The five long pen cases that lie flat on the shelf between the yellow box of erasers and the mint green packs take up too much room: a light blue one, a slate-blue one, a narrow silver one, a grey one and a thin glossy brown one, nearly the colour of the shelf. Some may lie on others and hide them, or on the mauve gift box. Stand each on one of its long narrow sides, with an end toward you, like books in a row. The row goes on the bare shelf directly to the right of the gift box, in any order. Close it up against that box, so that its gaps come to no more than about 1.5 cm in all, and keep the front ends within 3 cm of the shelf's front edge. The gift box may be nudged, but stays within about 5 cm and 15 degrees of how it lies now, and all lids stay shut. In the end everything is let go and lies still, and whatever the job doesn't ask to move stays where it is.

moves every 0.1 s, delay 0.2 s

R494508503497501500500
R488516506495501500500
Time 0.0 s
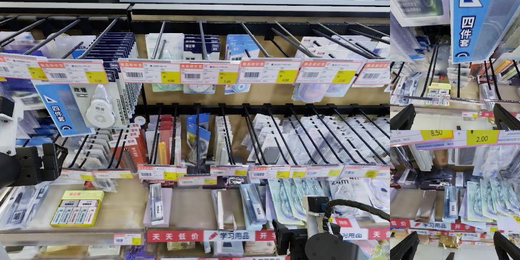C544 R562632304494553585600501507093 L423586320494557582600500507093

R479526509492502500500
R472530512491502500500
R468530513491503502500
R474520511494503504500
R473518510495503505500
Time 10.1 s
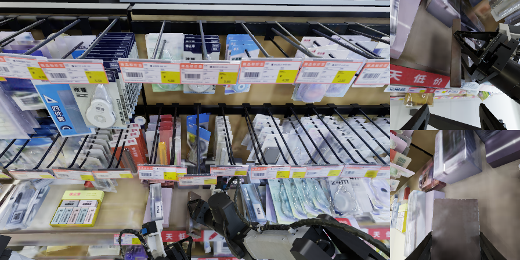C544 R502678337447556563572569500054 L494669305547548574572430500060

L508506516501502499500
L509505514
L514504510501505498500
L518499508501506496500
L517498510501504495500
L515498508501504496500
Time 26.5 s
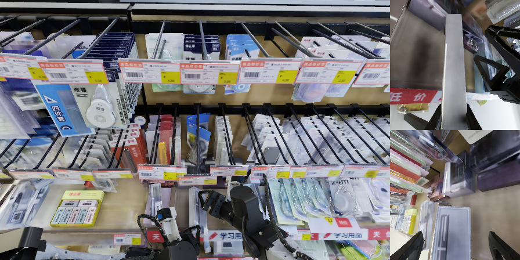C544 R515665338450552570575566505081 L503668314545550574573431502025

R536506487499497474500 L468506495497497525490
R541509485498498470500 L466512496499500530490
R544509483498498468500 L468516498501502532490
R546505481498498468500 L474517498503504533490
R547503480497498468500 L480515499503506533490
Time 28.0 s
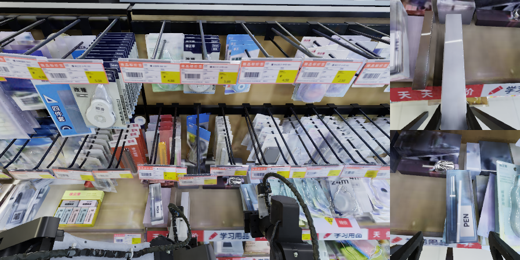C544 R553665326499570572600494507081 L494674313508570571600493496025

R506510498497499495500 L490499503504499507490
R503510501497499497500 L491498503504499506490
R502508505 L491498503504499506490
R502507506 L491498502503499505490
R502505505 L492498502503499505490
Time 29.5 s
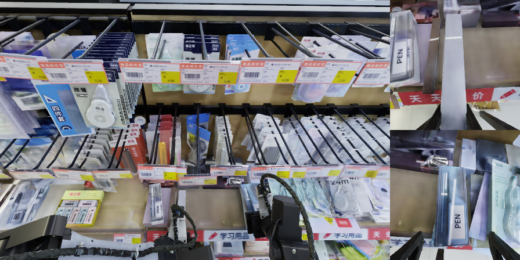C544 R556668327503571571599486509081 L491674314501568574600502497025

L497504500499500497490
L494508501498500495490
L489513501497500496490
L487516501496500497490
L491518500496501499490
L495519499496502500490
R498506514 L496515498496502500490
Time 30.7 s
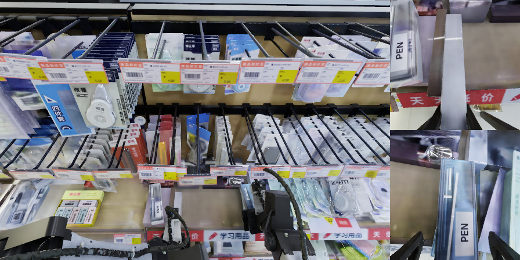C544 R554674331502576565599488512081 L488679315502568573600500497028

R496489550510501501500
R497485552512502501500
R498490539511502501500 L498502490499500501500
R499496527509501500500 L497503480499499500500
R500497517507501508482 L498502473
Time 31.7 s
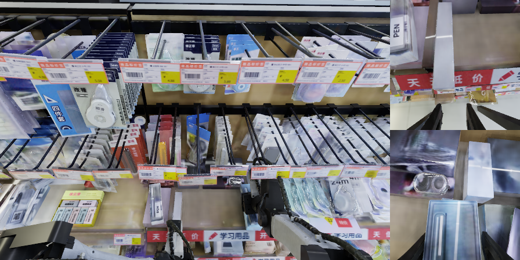C544 R555680348497573568599495509064 L490678306505568573600499494021

R497498501501500504500 L495504510498499499500
R498498501501500503500 L494505514497500499500
R499498501500500502480 L495505520
R499498501500500501480 L498505523497502500500
R499499500500500501489 L502506518497504500500
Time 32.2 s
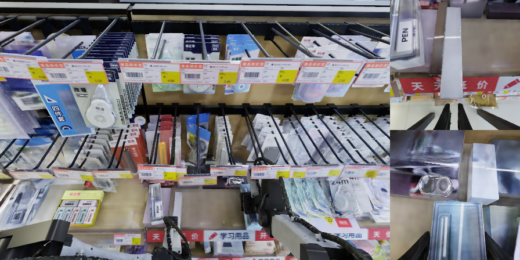C544 R553680348494572569599499510059 L488677310502568574600498499011

R499499500500500501490 L503506512497505499500
R499493498500500501490 L505501498498504499500
R499487495 L506494490499502498500
R490484485501501502490 L505491481499501494500
R482482477502502504490 L503490477499500490500
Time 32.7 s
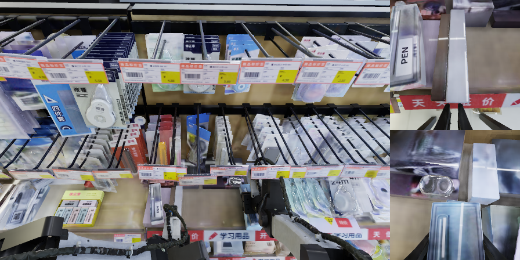C544 R553680348493572569599500510055 L487677316501568574600499499011

R471487476502503508490 L501494481498498485500
R464498474498504512490 L502499486497497482500
R468507478495506513490 L500505491497497483500
R469510488494507515490 L504505491497498481511
R469510499495508517490 L510502491496499478511
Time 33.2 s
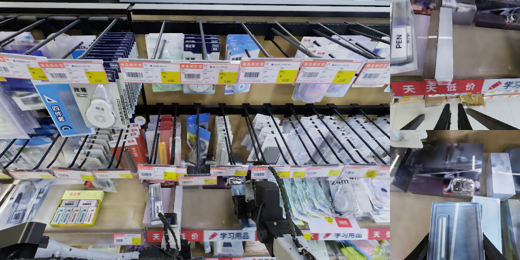C544 R541672341483567572599510513055 L490673309513567573599485496011

R473507505497508515490 L512500491496499479506
R469505507499508518490 L513498492497499477510
R465500507503508520490 L513498492498499476510
R469494508505507518490 L510499493498499479505
R467491508505507519490 L511496494498499478509
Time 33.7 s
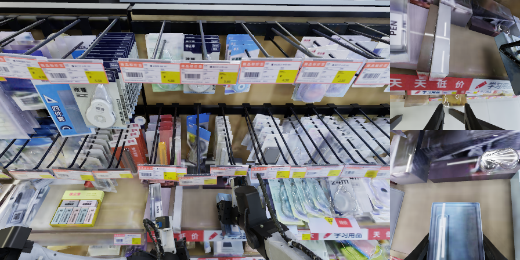C544 R528679337472571565595531507055 L492672307526563574593464499028

R469489508506508519490 L512495495499498478509
R468490506505507518490 L511495495499499478505
R478490506505507514490 L509496496499499483500
R482488509505507512490 L510495496499499481510
R484488509505506511490 L511494495499499479510
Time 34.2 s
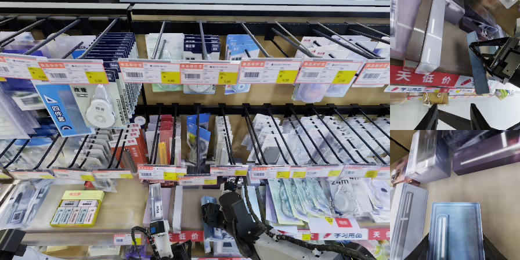C544 R514681336460565564586550503055 L495671305538556574583444500039

R486491508505505509490 L509495494499499480505
R492491507505504506490 L511495497499499481510
R496490507505503504490 L512496500500499483510
R499491507505503502490 L512498502500499486505
R500492505505502501490 L511500503500500489510
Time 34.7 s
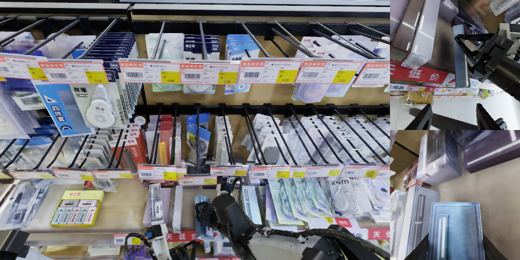C544 R509680336455561566580560499055 L498670303547548574571430500055

R500493505505502500490 L511498504500501491510
R500494505505502500490 L510498505500501493505
R500495504504501500490 L507499504499502495500
R500496503 L505500500499503497500
R501499501 L504501498499503497500
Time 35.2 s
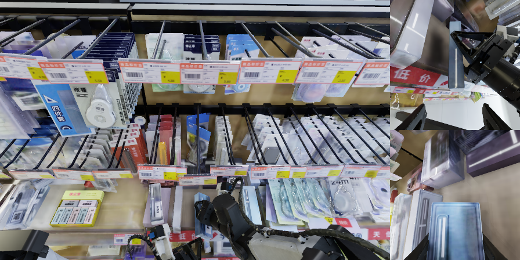C544 R509679338455558568579561500055 L501670305549543576565424501067

L503502497498504498500
L503503497498504498500
L502503497498504499500
L502502497499503499500
L502501498
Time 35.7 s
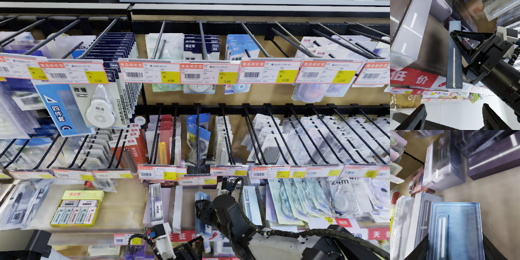C544 R509678338456557569579561500055 L502670305550542576564423500067

hold
hold
hold
hold
hold
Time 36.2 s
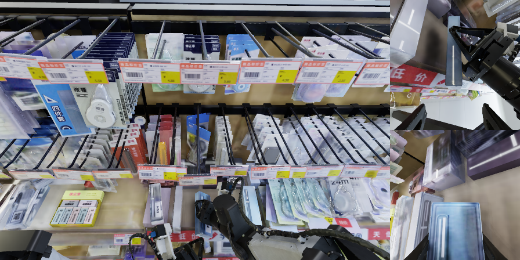C544 R509678338456557569579561500055 L503670305552542574563422499067

L502503509
L505505517
L506505516
L511503512
L515499509501503498500
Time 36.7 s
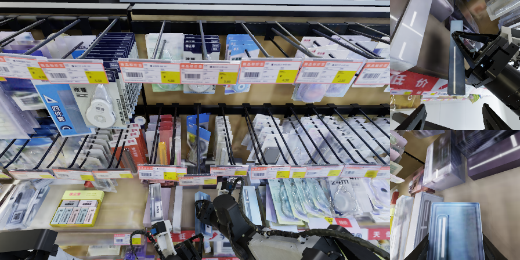C544 R509678338456557569579561500055 L502672309550543575564423501067

L516499510501503498500
L516497509501503497500
L518493508501502495500
L517491506501502495500
L514491504501501496490
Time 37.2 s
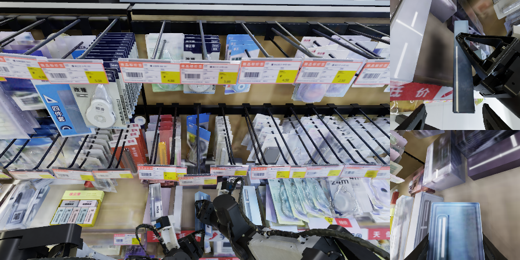C544 R509678338456557569579561500055 L504675313550544575566425500067

L511492502500501496490
L508494501500501497495
L507495501
L507495502
L506496501
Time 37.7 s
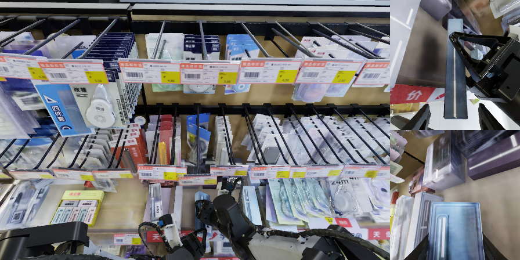C544 R509678338456557569579561500055 L506674314552543574564423500058

L504498501
hold
hold
hold
hold
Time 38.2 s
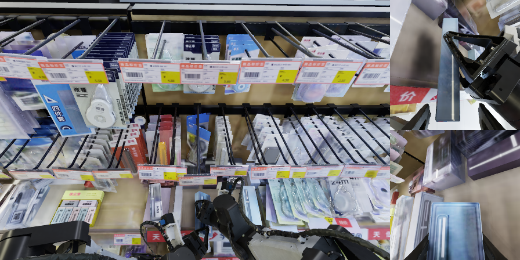C544 R509678338456557569579561500055 L508673314553541574562422499058

L499502501500499501490
L498504502500499502490
L499505503500499502489
L499505504501499501494
L500502503
L501500502
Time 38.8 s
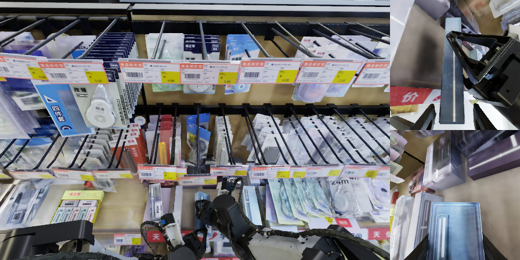C544 R509678338456557569579561500055 L508674314552543574564423500045

L501498501
hold
hold
hold
L499500500500500500471
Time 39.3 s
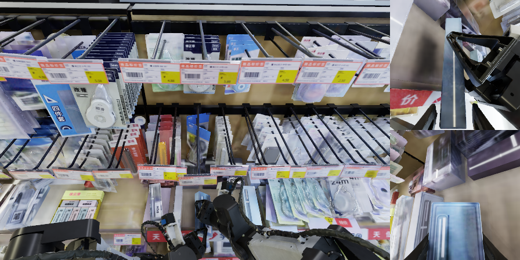C544 R509678338456557569579561500055 L508674315552542575563423499043

L499500500500500501471
L499500500500500501485
L499500500500500500490
L499500500500500500490
L499500500500500500490
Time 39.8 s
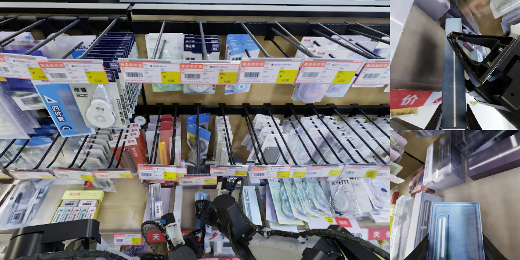C544 R509678338456557569579561500055 L508674315552542575564423499025

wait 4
R500500500500500499523
R500500500500500499523
R500500500500500500516
R500500500
R502489502501499500500
R504479504502498500500
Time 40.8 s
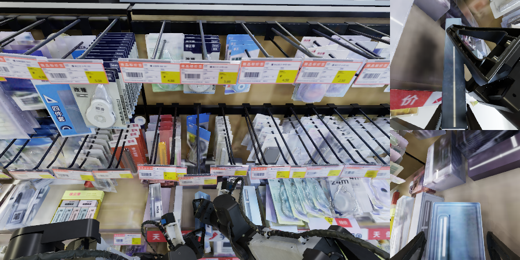C544 R509678338456557569579561500076 L508675315552542575564423499025

R512468501503497499500 L496498499498500505490
R520465499502498496500 L492497499496500510490
R517480495500498495500 L493497499496500509490
R521492487496498489500 L492499500495501513490
R527498481495499484500 L488505499494501519490
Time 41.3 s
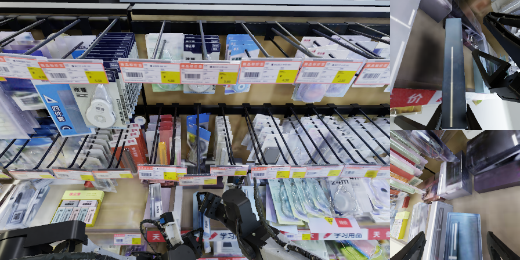C544 R513665339454550574578563506076 L506673315550545574566425500025

R528498483495500485500 L488505499495501519490
R532499484495501482500 L486500500498501521490
R538512483491501477500 L480499500501501525490
R531517485491501480500 L482498501502500521490
R533518485490501478500 L484499499504500523490
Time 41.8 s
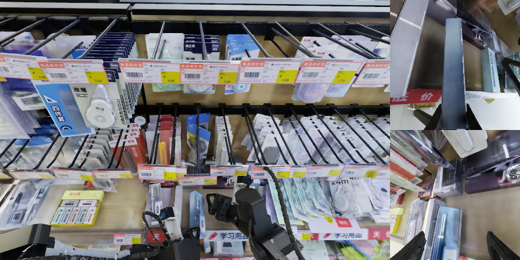C544 R522661334461556573585552506076 L503672315542556571579438502025

R534518485489501477500 L485502497505500526490
R542511485490503473495 L488503495505500529490
R546505484491503471495 L491504494504499531490
R546502483492502471495 L491504498503499531490
R543502484493502472500 L490504501503498529490
